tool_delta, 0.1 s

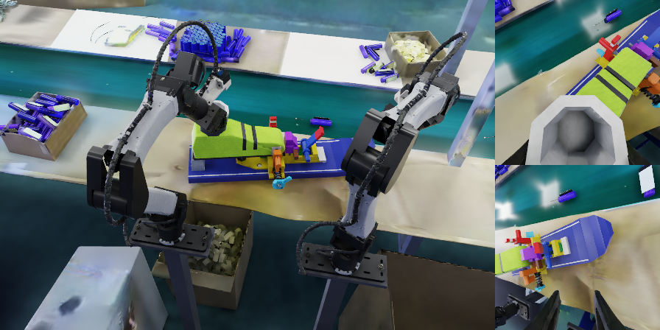R 336 781 811, -35 81 48, 86 48 -18, 38. L -89 770 860, 35 78 52, 76 8 -64, 67. Camera 970, 0 74 67, 100 0 0

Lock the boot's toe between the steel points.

R500500500500500500501 L496497506497507501459
